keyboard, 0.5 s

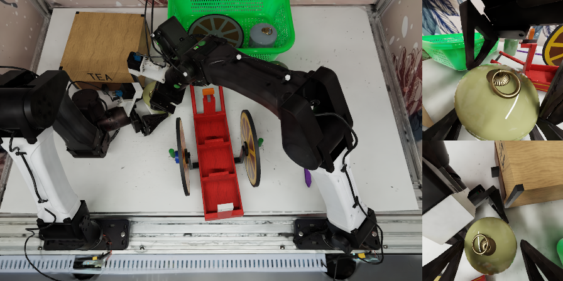R -139 611 360, -57 82 9, 21 4 98, 87. L -157 665 355, 86 19 47, 48 -2 -88, 86. Camera 700, 0 94 34, 100 0 0

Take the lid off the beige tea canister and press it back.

R> a1 r1
